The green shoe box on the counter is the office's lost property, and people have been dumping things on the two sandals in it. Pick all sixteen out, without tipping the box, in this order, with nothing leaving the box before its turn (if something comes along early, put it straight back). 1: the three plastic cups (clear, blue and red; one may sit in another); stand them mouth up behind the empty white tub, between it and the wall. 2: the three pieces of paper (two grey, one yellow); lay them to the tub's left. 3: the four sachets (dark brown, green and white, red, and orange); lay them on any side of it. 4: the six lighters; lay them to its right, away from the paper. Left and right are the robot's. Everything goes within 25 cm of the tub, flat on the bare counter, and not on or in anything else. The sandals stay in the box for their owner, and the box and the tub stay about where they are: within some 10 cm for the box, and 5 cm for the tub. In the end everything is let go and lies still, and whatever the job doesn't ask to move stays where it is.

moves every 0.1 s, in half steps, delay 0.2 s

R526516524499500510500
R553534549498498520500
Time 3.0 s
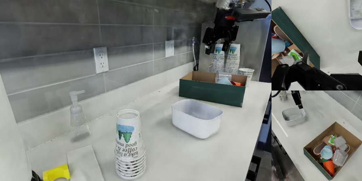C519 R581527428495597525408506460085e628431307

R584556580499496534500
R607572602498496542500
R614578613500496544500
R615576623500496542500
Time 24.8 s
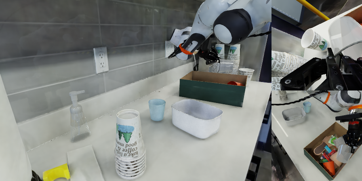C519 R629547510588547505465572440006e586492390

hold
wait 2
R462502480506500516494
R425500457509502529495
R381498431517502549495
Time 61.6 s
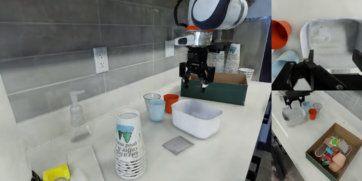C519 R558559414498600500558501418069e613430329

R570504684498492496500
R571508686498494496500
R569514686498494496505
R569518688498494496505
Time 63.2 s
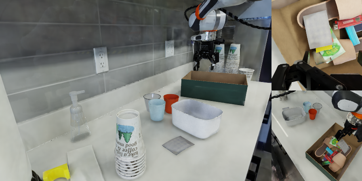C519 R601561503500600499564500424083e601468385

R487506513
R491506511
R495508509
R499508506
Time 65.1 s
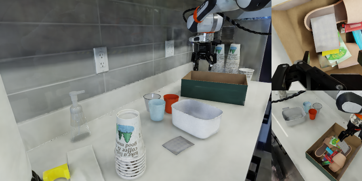C519 R600564507500600500571500430082e602475389

R522602542507480489500
R515588535507488491500
R511564529505492493500
R506546523505494493500
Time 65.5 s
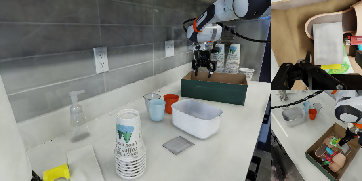C519 R602577509501600501577499436077e602480391

R506536522506496495500
R506532520506498495500
R506534518506498495500
R506534516506498495500
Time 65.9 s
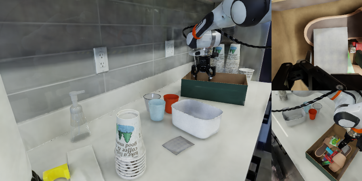C519 R602583510502600501578499437077e602484393

R506528516506498495500
R505520514506498495500
R505514514506498495500
R503510514506498495500
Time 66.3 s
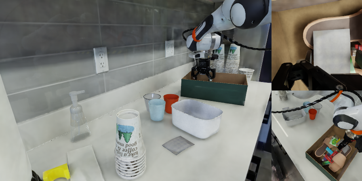C519 R603586510502600502578499437077e602485394

R503508512504498496500
R503510512504498496500
R505508510
R503508510
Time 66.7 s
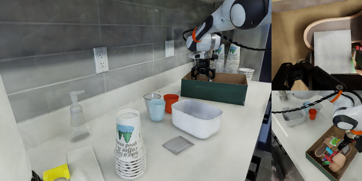C519 R603586511503600503578499438077e602486394

R503504506
R500500504
hold
hold
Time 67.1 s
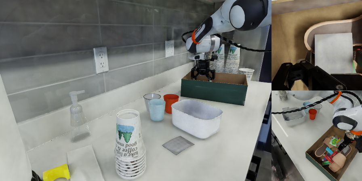C519 R603587512504600503579499438077e602486394

hold
hold
hold
hold
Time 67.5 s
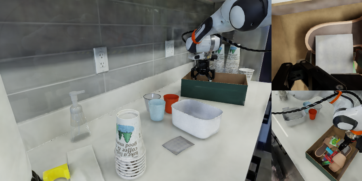C519 R603587512504600504579499438077e602487394

R500500498500502500471
R500500498500502500471
R500500498500500500474
R500500498500500500484
R500500498500500500485
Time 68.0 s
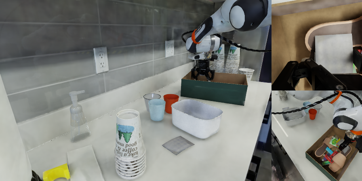C519 R603587512504600504578499438064e602487394

R500500498500500500485
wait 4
R500486498
R500470496
R500440496
R500412496
R499386492
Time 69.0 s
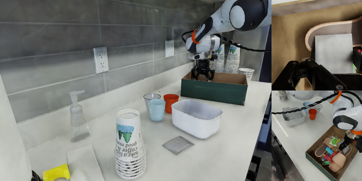C519 R603585513504600505578499438063e602485394

R501370488
R501384486
R503404486
R503442486
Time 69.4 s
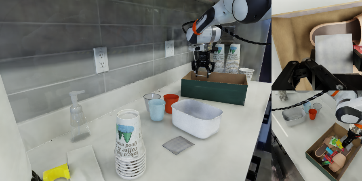C519 R602568513503600506579501438063e603480392

R505470487
R505488489
R505494489
R505494491
